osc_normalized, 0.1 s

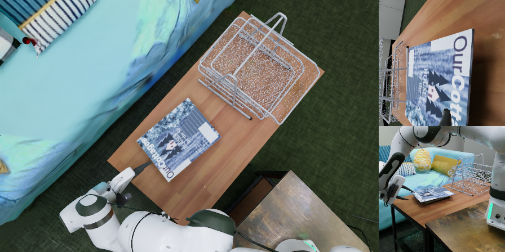R 599 159 70, -6 -82 -57, 4 57 -82, 56. Camera 456 31 1168, 12 -10 -99, -70 -71 -1

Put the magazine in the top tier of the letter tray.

[-0.007, -0.063, -0.014, 0.000, 0.000, 0.000, -0.36]
